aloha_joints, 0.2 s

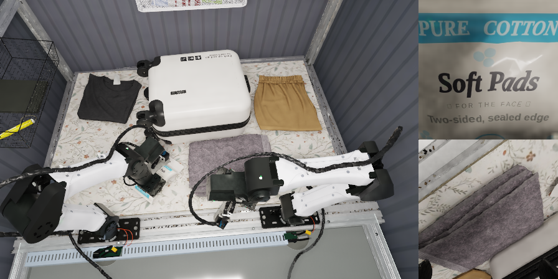R joints 88 67 59 -73 20 -63, 65 -102 151, 35 14 -92, 46 83 30, 93. L joints -41 76 36 -45 0 -1, 150 171 14, 6 -5 -100, -65 -76 0, 81. Camera -182 -21 878, 50 -3 -86, -8 -100 -1
[-0.721, 1.330, 0.620, -0.784, 0.005, -0.009, 0.87, 1.536, 1.172, 1.034, -1.272, 0.350, -1.095, 1.00]

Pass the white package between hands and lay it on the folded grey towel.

[-0.785, 1.267, 0.590, -0.827, 0.000, -0.072, 0.79, 1.536, 1.172, 1.034, -1.272, 0.350, -1.095, 1.00]
